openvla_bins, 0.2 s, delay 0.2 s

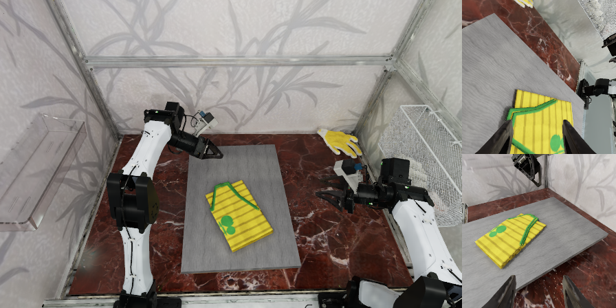R 268 99 753, -84 -9 53, 45 -67 60, 49. L -48 0 854, 85 35 40, 39 11 -91, 50. Camera 897, 0 -65 -76

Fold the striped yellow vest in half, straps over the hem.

128 128 128 128 128 128 138 128 128 127 128 128 128 138
